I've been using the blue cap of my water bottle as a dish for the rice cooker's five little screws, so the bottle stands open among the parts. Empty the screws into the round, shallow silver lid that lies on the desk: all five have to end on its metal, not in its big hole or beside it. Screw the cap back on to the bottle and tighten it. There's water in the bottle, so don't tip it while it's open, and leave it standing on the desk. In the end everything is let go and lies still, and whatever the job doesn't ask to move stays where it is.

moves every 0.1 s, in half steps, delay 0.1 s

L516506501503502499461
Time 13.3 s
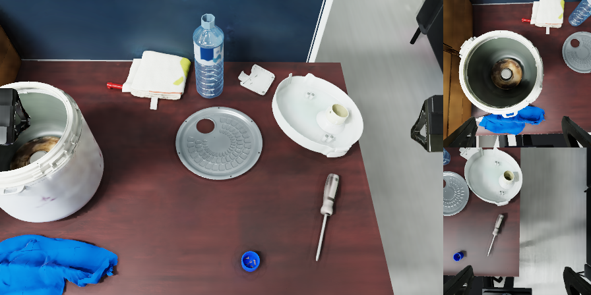C558 R572604322498590543600502500093 L421601325501587549600500497093

L530512504504504499461
L570534494507512498480
L602544484510520495500
L624556476511526493500
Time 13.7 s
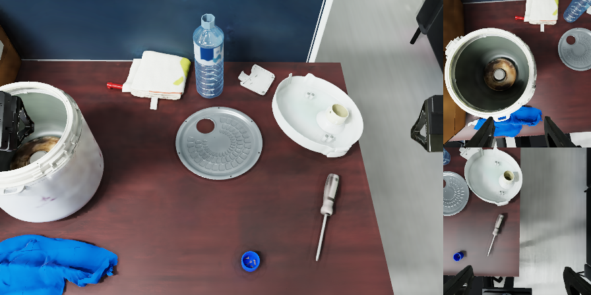C558 R572604322498590543600502500093 L426604325503587549600500494055

L628556477513526492500
L628558482514526490500
L630560484515526488500
L630558484517524487500
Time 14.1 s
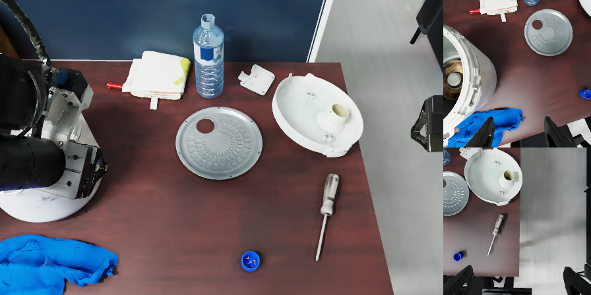C558 R572604322498590543600502500093 L451619317519586547595496469055

L632556483520524485500
L635552482520524484500
L635550480522524480500
L637548481524522479500
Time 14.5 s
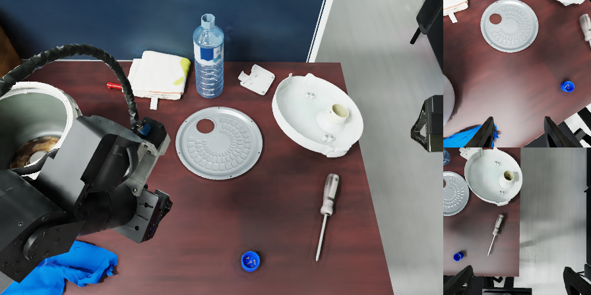C558 R572604322498590543600502500093 L474632310532583545586494450055

L640552479524522479500
L638560479524522479500
L633564479525522477500
L609570484522518480500
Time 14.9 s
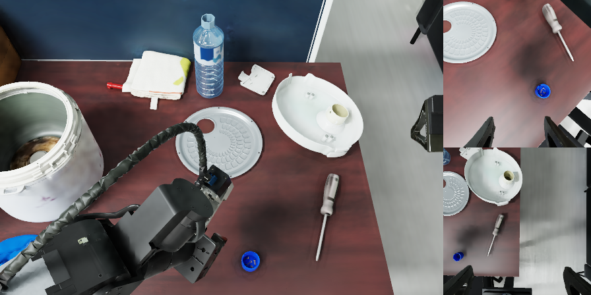C558 R572604322498590543600502500093 L494646302544579543575494434055

L590570490520516484500
L559554499515510488500
L539540504513506492500
L525512508511502491500
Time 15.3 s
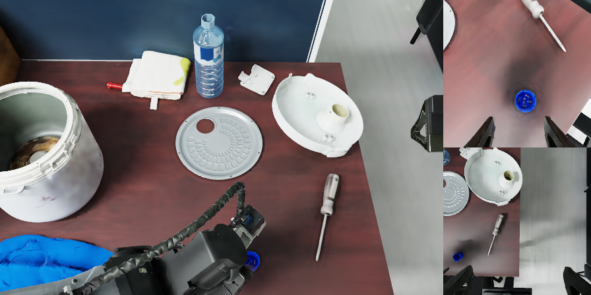C558 R572604322498590543600502500093 L505662298550576541568496427055

L516502508508502494500
L508496507508502496500
L505498504
hold
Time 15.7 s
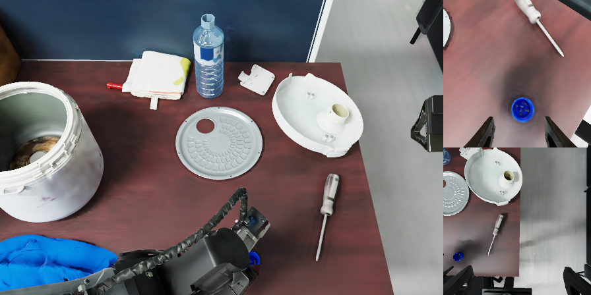C558 R572604322498590543600502500093 L507662298553573543567495426055

L499504502
L497504501
L497504501
hold
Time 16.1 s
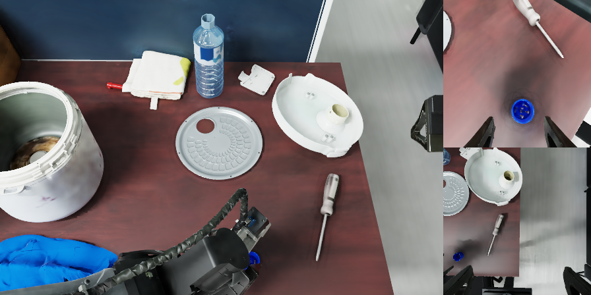C558 R572604322498590543600502500093 L507662299553573544567496426055

hold
hold
hold
L504506499497498501500
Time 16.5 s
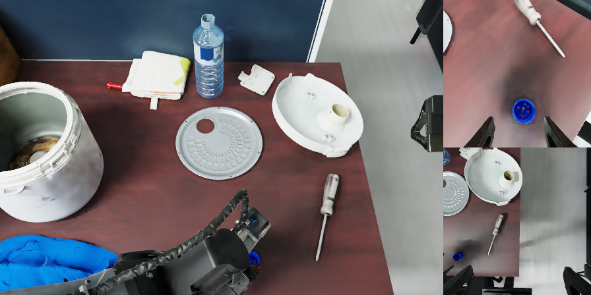C558 R572604322498590543600502500093 L507663299553573544567497426055

L509510499497498503500
L520518498496498507500
L529516501496498507500
L535516508496496507500
